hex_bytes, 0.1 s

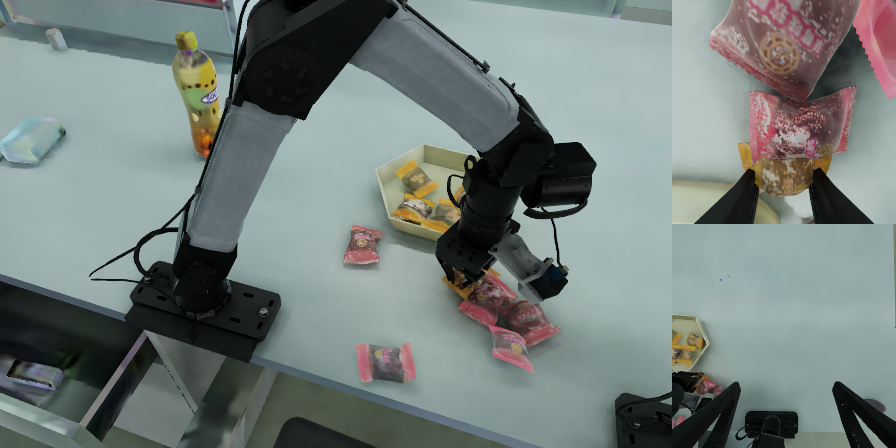R 533 244 401, 14 89 43, 95 0 -30, 95. L 181 536 397, -1 100 1, -70 0 -71, 46. Camera 551, -1 73 68, 100 1 0

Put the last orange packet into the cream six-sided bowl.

8008008008008008000007F780A7497F77F97FF8B2
